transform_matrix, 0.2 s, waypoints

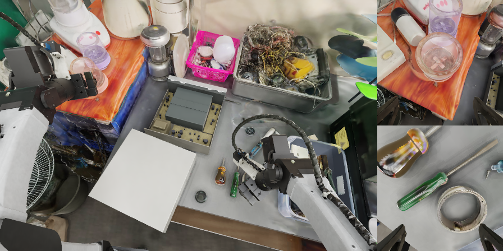R 254 -190 59, 12 10 -99, 69 -72 2, 93. L 454 372 264, 76 20 -62, 27 -96 3, 93. Camera 84 9 699, 50 4 -86, 9 -100 1
right matrix: 0.711 0.693 0.122 0.254 0.686 -0.721 0.095 -0.190 0.154 0.016 -0.988 0.059; gripper: 0.093
left matrix: 0.587 0.275 0.762 0.454 0.196 -0.961 0.196 0.372 0.786 0.034 -0.618 0.264; gripper: 0.093

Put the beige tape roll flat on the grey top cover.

right matrix: 0.709 0.697 0.108 0.252 0.688 -0.717 0.110 -0.187 0.154 -0.004 -0.988 0.059
left matrix: 0.530 0.297 0.794 0.464 0.191 -0.954 0.230 0.376 0.826 0.030 -0.563 0.277
